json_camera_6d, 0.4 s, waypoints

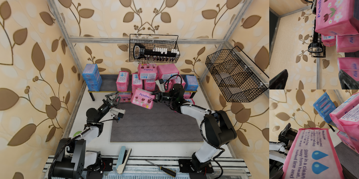R 90 37 792, -99 -8 11, 12 -14 98, 69. L -101 38 743, 69 -69 23, 3 34 94, 92. Camera 882, 0 -64 -77
{"right": {"position": [0.090, 0.037, 0.792], "rotation": [0.067, -0.987, -0.147, 0.120, -0.138, 0.983], "gripper": 0.069}, "left": {"position": [-0.101, 0.038, 0.743], "rotation": [0.726, 0.640, -0.253, 0.027, 0.341, 0.940], "gripper": 0.092}}

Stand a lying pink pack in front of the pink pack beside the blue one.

{"right": {"position": [0.095, 0.071, 0.824], "rotation": [-0.084, -0.873, -0.481, 0.115, -0.488, 0.865], "gripper": 0.029}, "left": {"position": [-0.121, 0.035, 0.747], "rotation": [0.783, 0.451, -0.428, 0.173, 0.503, 0.847], "gripper": 0.093}}
